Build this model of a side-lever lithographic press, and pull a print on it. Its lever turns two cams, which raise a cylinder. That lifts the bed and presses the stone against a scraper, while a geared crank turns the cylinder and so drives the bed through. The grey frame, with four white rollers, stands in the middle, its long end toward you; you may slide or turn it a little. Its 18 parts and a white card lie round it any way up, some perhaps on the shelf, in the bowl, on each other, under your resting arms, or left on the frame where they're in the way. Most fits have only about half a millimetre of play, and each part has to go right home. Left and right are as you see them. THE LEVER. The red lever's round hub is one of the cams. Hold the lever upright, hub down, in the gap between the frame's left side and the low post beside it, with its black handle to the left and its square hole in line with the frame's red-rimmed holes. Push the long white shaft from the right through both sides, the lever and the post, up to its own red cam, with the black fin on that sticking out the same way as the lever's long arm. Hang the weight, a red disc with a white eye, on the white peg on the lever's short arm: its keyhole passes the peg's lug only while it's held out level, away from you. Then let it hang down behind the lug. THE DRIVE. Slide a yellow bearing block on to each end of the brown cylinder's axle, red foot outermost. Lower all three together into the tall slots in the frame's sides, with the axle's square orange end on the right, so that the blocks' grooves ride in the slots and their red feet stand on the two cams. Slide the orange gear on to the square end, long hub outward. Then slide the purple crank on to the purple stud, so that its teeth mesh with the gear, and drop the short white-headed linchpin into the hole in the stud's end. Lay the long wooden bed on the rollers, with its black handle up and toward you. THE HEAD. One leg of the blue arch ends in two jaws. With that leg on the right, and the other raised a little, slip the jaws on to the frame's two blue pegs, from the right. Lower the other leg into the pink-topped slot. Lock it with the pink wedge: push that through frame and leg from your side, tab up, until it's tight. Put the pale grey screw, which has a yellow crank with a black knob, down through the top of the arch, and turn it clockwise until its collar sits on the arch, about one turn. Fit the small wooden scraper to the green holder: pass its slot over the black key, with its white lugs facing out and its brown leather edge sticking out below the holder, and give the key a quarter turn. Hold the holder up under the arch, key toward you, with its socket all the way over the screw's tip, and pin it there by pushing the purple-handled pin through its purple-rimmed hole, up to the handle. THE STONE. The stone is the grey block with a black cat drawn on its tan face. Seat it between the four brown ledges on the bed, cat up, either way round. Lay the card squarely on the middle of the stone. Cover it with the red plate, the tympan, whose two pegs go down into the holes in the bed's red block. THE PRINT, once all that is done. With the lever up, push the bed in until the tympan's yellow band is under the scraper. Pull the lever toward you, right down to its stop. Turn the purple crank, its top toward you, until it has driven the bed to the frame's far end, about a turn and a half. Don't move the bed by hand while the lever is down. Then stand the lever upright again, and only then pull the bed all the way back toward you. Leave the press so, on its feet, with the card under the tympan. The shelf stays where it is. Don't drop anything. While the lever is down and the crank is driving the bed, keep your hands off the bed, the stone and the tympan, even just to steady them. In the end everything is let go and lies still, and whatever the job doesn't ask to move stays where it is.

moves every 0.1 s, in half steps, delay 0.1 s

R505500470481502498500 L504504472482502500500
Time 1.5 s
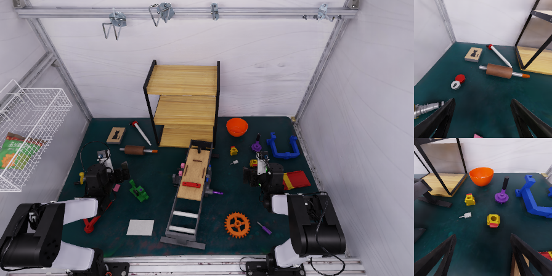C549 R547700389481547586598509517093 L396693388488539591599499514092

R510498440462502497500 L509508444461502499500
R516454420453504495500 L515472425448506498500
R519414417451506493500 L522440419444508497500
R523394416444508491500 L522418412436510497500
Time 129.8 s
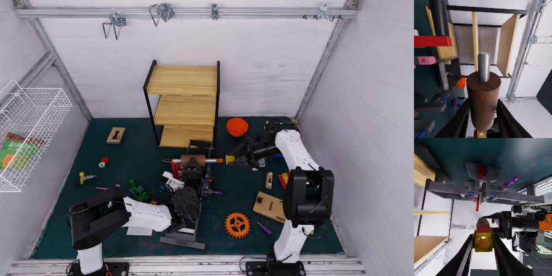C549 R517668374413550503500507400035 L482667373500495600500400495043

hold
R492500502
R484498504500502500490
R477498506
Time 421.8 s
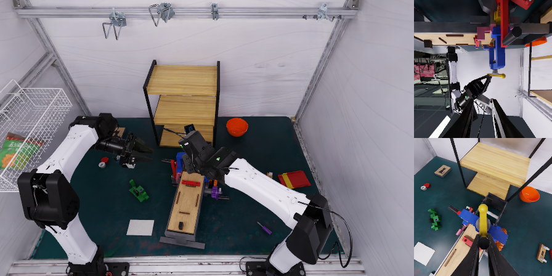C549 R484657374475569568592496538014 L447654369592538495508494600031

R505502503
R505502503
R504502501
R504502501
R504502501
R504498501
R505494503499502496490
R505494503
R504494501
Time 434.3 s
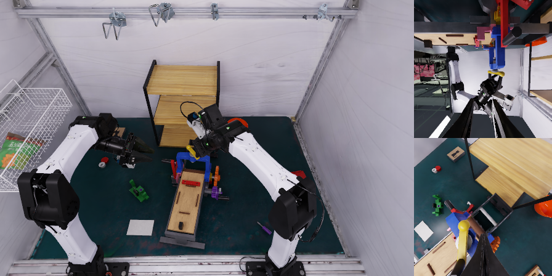C549 R488660386460580544577503564000 L447654369592538495508494600031

R510508475498502492500
R512510462499502494500
R516502455
R507484453
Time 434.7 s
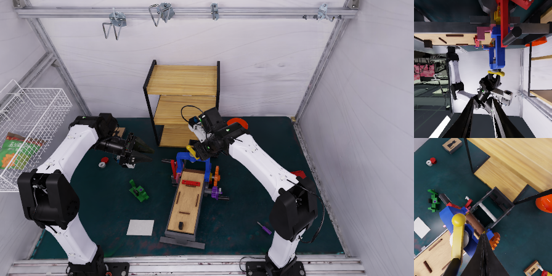C549 R490665383464583542577502564000 L447654369592538495508494600031

R499476453
R491484453502504501500
R488490458
R483490463500506500500
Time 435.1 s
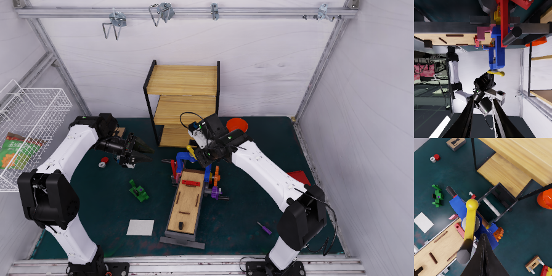C549 R489664376463583542576501565000 L447654369592538495508494600031

R482488467502506501500
R477486471502506501500
R471488472
R462486478
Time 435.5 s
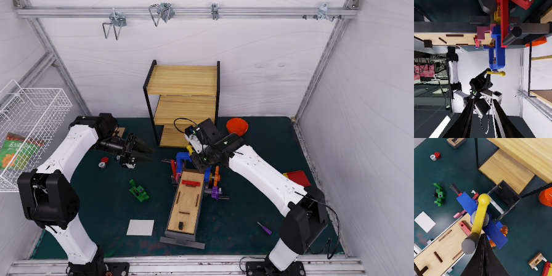C549 R486664373465583544578499563000 L447654369592538495508494600031

R453486482499498504500
R468486493
R482488502
R492494500
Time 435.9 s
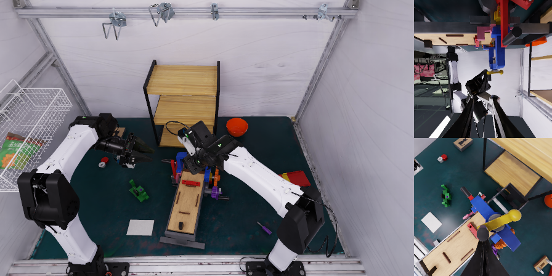C549 R481663371462582542576501565000 L447654369592538495508494600031

R494492499
R494492499
R495494497
hold
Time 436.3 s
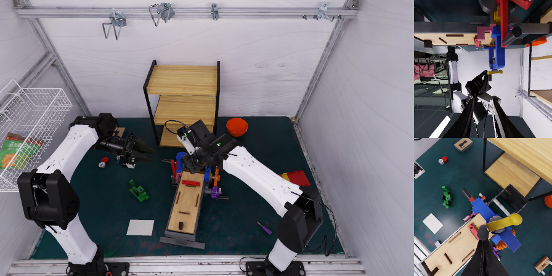C549 R480662371462582543576502565000 L447654369592538495508494600031

R501502498
R504502501
hold
hold
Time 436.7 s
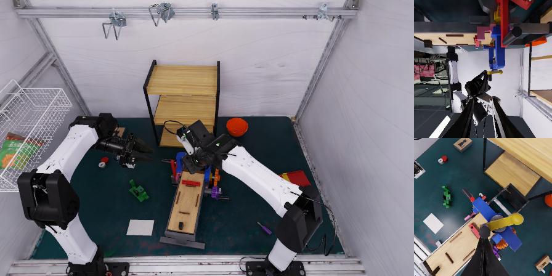C549 R480663370463583542577502564000 L447654369592538495508494600031

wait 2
R507492496
R514486490500500498500
R516476490
R516462490
R511454495
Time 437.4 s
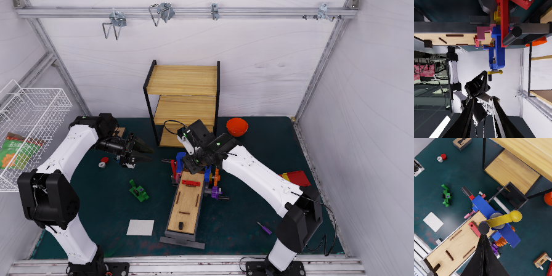C549 R481661369464583542577501564000 L447654369592538495508494600031

R508452498502500501500
R508470498
R508494498
R507512496
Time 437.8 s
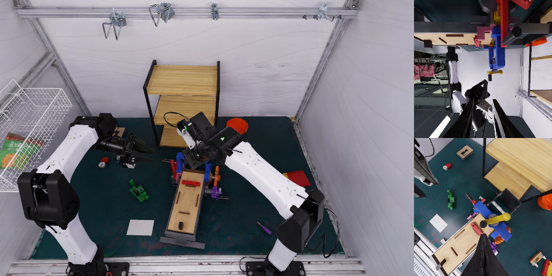C549 R481653369462581544577502564000 L447654369592538495508494600031

R506512499
R504510499
R504508501
R504506501
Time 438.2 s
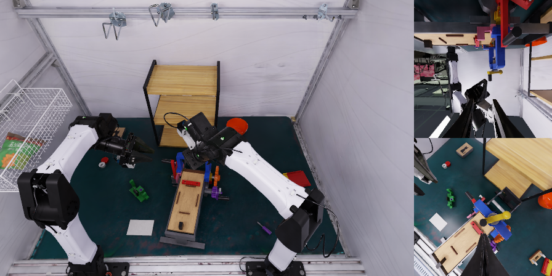C549 R482654369463582543577502564000 L447654369592538495508494600031

R502506500
R502506500
R502506500
R502504500
R502504500
R502504500
R500504500
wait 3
R498510511502500501500
R499520521503500503500
